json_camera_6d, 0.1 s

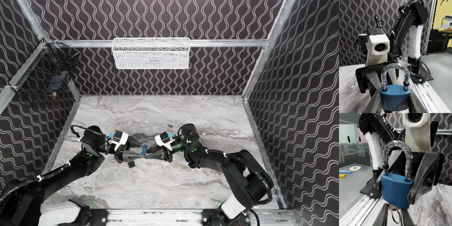R -87 165 710, -95 24 -21, -32 -76 56, 18. L -105 147 683, 99 12 -11, -16 80 -58, 37. Camera 892, 0 -63 -78
{"right": {"position": [-0.087, 0.165, 0.710], "rotation": [0.023, -0.600, -0.800, -0.320, -0.762, 0.563], "gripper": 0.018}, "left": {"position": [-0.105, 0.147, 0.683], "rotation": [-0.024, -0.591, -0.807, -0.161, 0.799, -0.580], "gripper": 0.037}}

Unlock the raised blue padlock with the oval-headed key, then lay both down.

{"right": {"position": [-0.086, 0.183, 0.724], "rotation": [-0.045, -0.667, -0.744, -0.353, -0.686, 0.637], "gripper": 0.000}, "left": {"position": [-0.104, 0.158, 0.692], "rotation": [0.003, -0.639, -0.769, -0.178, 0.756, -0.630], "gripper": 0.000}}
